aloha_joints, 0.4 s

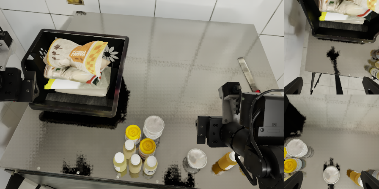R joints -1 44 56 -60 -1 -1, 221 -226 236, 66 1 -75, 1 -100 0, 91. L joints 13 76 98 -85 6 12, 269 277 308, 44 1 -90, 0 -100 -1, 92. Camera -18 -3 702, 58 -5 -81, -2 -100 5
[0.226, 1.335, 1.706, -1.488, 0.098, 0.203, 1.00, -0.018, 0.763, 0.975, -1.046, -0.009, -0.022, 0.99]

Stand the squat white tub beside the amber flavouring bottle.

done
